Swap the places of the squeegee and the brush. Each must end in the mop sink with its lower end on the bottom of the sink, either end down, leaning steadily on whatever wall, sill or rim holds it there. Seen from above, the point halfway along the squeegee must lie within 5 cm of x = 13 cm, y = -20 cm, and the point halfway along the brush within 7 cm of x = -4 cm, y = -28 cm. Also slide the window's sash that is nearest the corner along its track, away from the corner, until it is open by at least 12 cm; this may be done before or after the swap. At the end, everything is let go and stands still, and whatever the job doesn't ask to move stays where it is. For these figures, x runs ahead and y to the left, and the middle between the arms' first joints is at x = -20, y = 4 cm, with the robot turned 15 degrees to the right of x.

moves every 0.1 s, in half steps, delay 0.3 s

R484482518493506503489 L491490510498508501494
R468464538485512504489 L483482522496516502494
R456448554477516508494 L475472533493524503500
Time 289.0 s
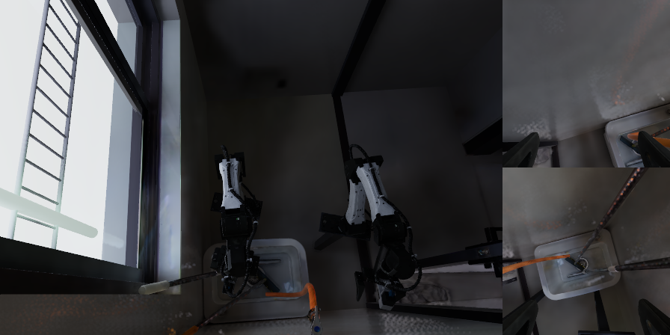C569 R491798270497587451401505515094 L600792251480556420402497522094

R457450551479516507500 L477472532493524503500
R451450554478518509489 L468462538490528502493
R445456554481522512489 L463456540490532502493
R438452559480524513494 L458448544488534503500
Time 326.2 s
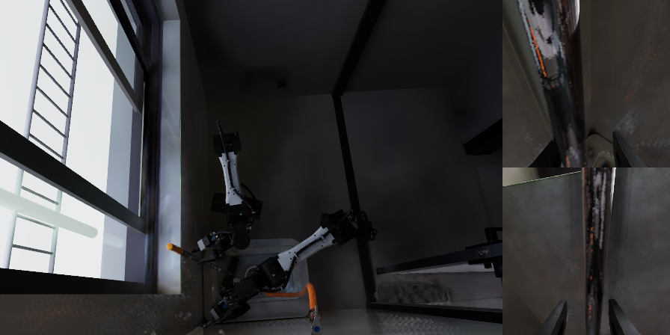C569 R453816284415510449450511586039 L478810241427544447441501581047

R522482525508492503500 L538488538504500494500
R509488522506498504500 L527508532506500493500
R507492521503498503500 L523510529506500493500
R505490522503498503500 L523506529504500494500
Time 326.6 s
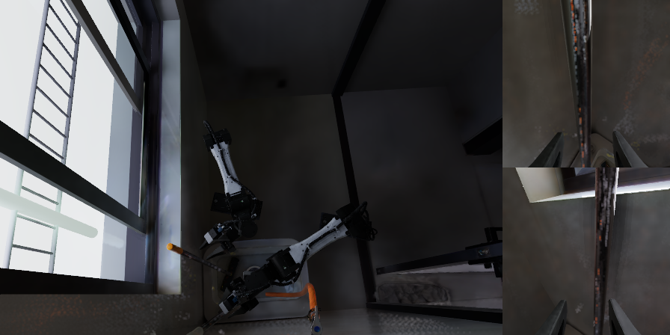C569 R460812287423510437438513578039 L484800245426541446441500581047

R506486519 L523500529504500494500
R505482517499500503500 L523494529
R505484517499500503500 L521494528
R506486519499498503500 L521496528
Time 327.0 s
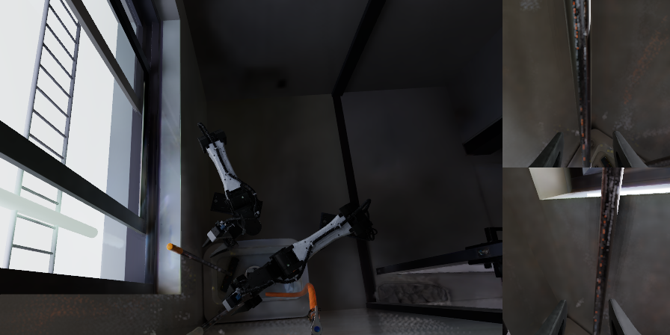C569 R463811288426511434435511575039 L487800246427542447442500581047

R503484518 L521502528504498494500
R496486517 L519506524504498494500
R493488514 L517510519504498494500
R492488512 L515512515504496494500
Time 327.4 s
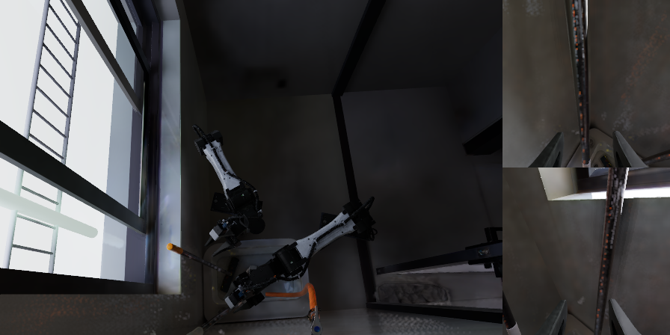C569 R465810289428511431432511573039 L488797248426542447442500581047

R494488511 L514512513502496495500
R494486511 L514512513503496497500
R495490509 L514510513
R496494506 L511504511
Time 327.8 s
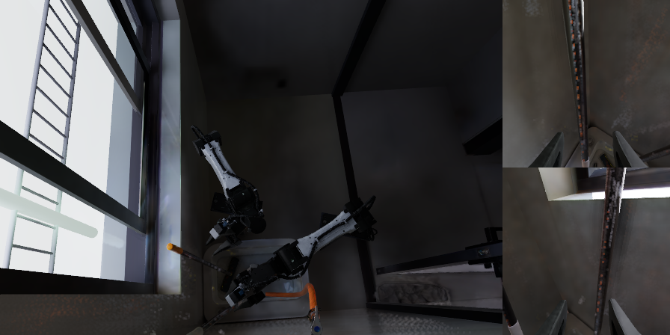C569 R465810290428511431432511573039 L489796249426542448442500582047

R497498503 L507498506
L504500500
L502504499
L502506499
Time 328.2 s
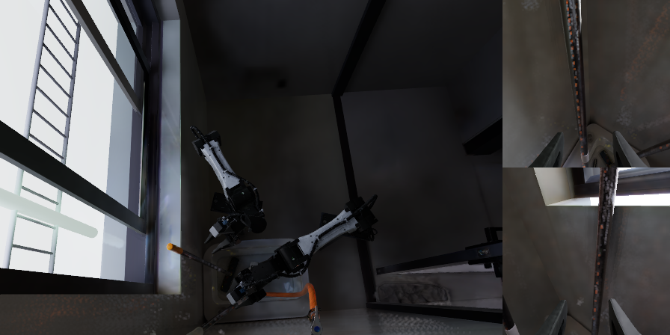C569 R465809291427510432433511574039 L490797251427544447442501581047

L500506500
hold
hold
hold
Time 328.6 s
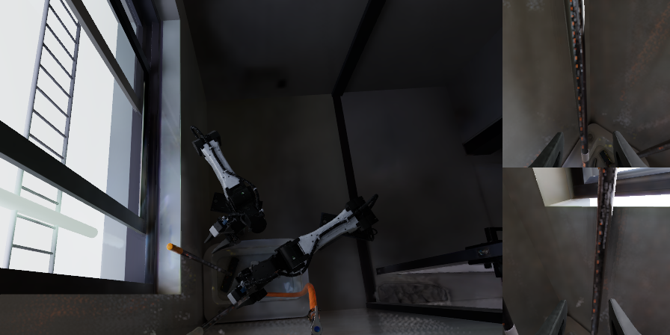C569 R464809291427510433433511574039 L490797251428544447441500581047

hold
hold
hold
hold
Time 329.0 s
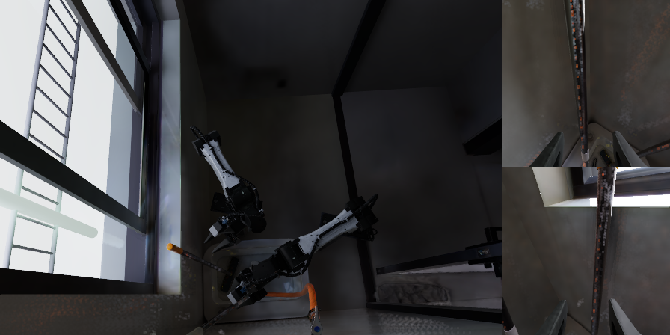C569 R464808291427510433434511574039 L491798251428544447441500581047

hold
hold
hold
hold
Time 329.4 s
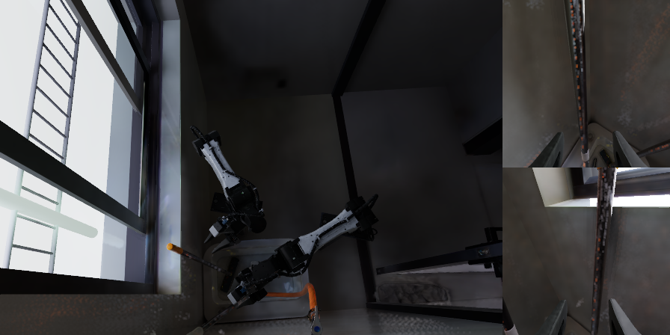C569 R464808291427510433433511574039 L491798251428544447441500581047

hold
hold
hold
hold
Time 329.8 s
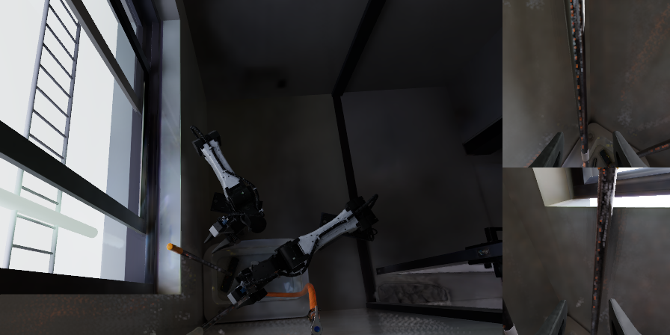C569 R464808291427510433433510574039 L491798251428544447441500581047

done
